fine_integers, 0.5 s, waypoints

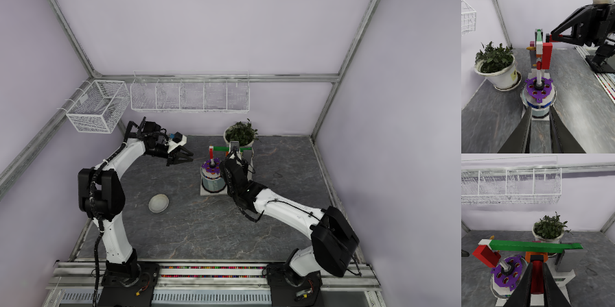R 372 -74 267, 97 5 -24, 4 -100 -4, 17. L 407 109 223, 5 -92 -39, -100 -5 -1, 24. Camera -132 -64 886, 64 0 -77, 0 -100 0
37229,-7398,26701,-24313,-160,-18993,1688,40662,10851,22333,15399,-14768,10230,2368

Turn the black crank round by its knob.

37001,-10367,23984,-25497,-411,-18893,1356,40642,10851,22357,15400,-14766,10228,2370
